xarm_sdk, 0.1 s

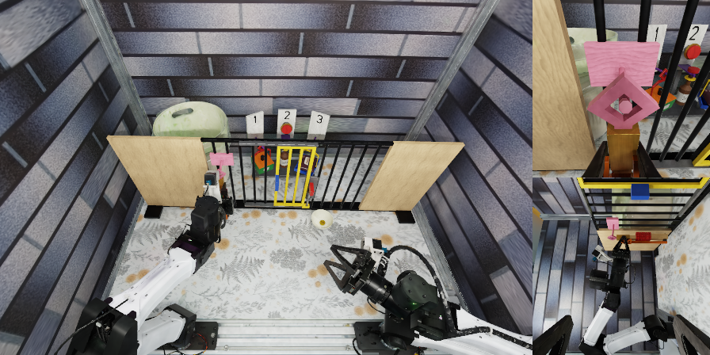R 134 -105 255, 62 78 -1, 0 -1 -100, 94. L 370 208 244, 99 -4 -16, -3 -100 2, 24. Camera -128 70 886, 64 -1 -77, 0 -100 1
right.set_servo_cartesian([134.4, -104.6, 255.2, -90.3, -0.2, -38.4])
right.set_gripper_position(841)
left.set_servo_cartesian([370.0, 207.6, 244.4, 174.7, -80.6, 3.3])
left.set_gripper_position(218)

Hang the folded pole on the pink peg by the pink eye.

right.set_servo_cartesian([134.4, -104.6, 255.1, -90.4, -0.2, -38.4])
right.set_gripper_position(848)
left.set_servo_cartesian([377.0, 206.8, 246.0, 175.6, -81.1, 2.1])
left.set_gripper_position(0)
